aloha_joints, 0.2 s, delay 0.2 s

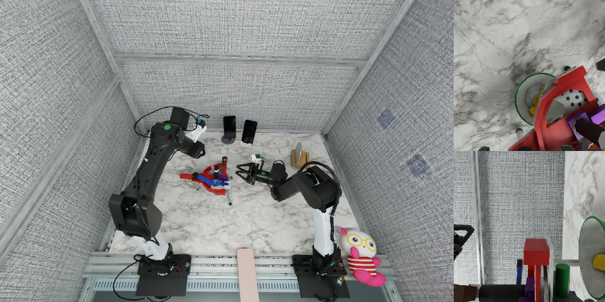R joints 25 125 49 77 -49 91, 379 7 122, 29 96 1, 1 1 -100, 50. L joints -10 98 102 -68 16 16, 388 187 255, 38 -34 -86, -52 -85 11, 46. Camera -100 82 882, 62 -2 -79, 0 -100 2
[-0.177, 1.712, 1.784, -1.179, 0.271, 0.271, 0.47, 0.433, 2.182, 0.857, 1.350, -0.850, 1.586, 0.51]

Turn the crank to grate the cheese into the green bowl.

[-0.051, 1.809, 1.752, -1.093, 0.372, 0.422, 0.47, 0.431, 2.182, 0.857, 1.350, -0.850, 1.590, 0.52]
